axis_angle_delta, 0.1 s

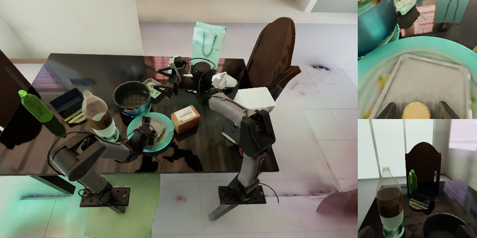R 386 63 355, 15 99 5, 99 -15 -1, 92. L 321 133 52, 84 -17 -52, -21 -98 -2, 49. Camera -193 4 897, 57 -3 -82, -2 -100 2

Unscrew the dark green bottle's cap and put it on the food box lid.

right position: 0.0 0.0 0.0; gripper: 9.2
left position: -0.2 -0.1 0.0; rotation: -0.79 -0.53 -0.32 1.6; gripper: 5.0
